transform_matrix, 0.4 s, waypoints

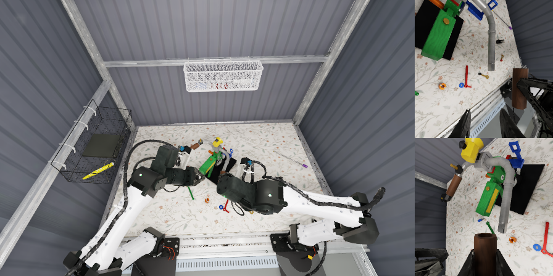R 192 10 271, 73 32 -60, -16 -78 -61, 22. L 196 102 273, 26 -71 -66, -31 -70 64, 34. Camera -118 74 898, 64 -1 -77, -3 -100 -1
right matrix: 0.665 -0.161 0.729 0.192 -0.541 -0.777 0.321 0.010 0.515 -0.608 -0.604 0.271; gripper: 0.022
left matrix: 0.915 -0.312 0.257 0.196 -0.041 -0.705 -0.708 0.102 0.402 0.637 -0.657 0.273; gripper: 0.034

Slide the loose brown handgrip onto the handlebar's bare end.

right matrix: 0.654 -0.215 0.725 0.152 -0.634 -0.679 0.370 0.024 0.413 -0.702 -0.580 0.252; gripper: 0.000
left matrix: 0.913 -0.312 0.263 0.197 -0.037 -0.705 -0.708 0.102 0.406 0.637 -0.655 0.275
